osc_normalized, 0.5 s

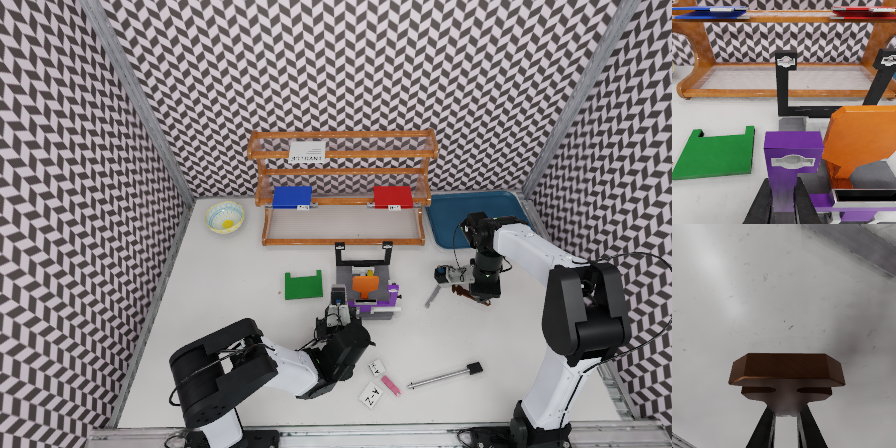R 318 -290 58, -10 -14 -98, 97 -25 -6, 17. L 296 71 93, 97 -1 -26, -1 -100 0, 16. Camera -104 64 875, 64 1 -77, -1 -100 -2

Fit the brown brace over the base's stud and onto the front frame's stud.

[0.134, 0.261, 0.069, 0.517, -0.114, 0.073, 1.00, 0.000, 0.000, 0.000, 0.000, 0.000, 0.000, 1.00]
